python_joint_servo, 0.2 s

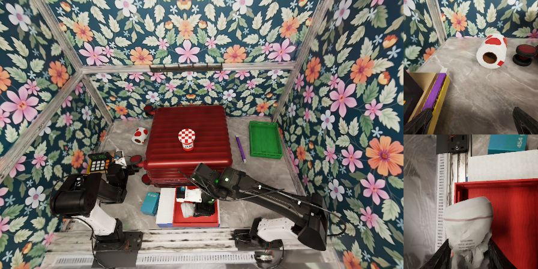R joints 61 70 62 -59 -23 -21, 78 -40 180, -17 50 -85, 98 -1 -20, 45. L joints 3 94 15 63 -9 1, 371 348 79, 93 20 -31, 19 -98 -7, 94. Camera -135 -72 897, 64 0 -77, -2 -100 -2
right.servo_j([1.056, 1.227, 1.077, -1.028, -0.406, -0.372])
right.gripper.move(0.045)
left.servo_j([0.051, 1.645, 0.258, 1.099, -0.163, 0.020])
left.gripper.move(0.094)

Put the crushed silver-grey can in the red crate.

right.servo_j([1.057, 1.229, 1.048, -1.002, -0.404, -0.372])
right.gripper.move(0.000)
